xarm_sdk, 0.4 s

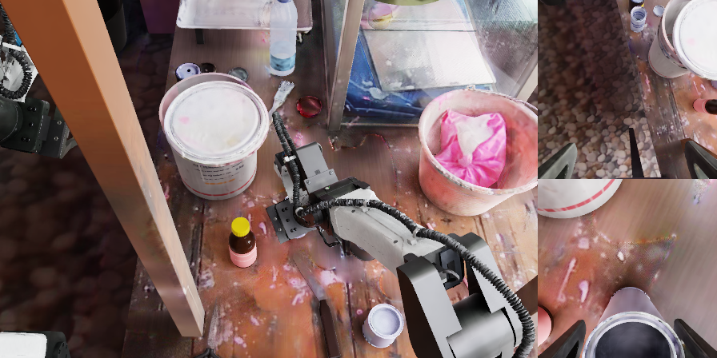R 378 -3 52, 35 28 -89, 63 -77 0, 79. L 276 352 328, 50 -1 -86, 0 -100 2, 94. Camera -65 -57 865, 53 13 -84, 23 -97 0
right.set_servo_cartesian([378.0, -3.1, 52.1, 179.8, -26.8, 39.4])
right.set_gripper_position(713)
left.set_servo_cartesian([276.5, 352.0, 328.1, 178.8, -30.3, 0.7])
left.set_gripper_position(850)

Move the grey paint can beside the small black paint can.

right.set_gripper_position(163)
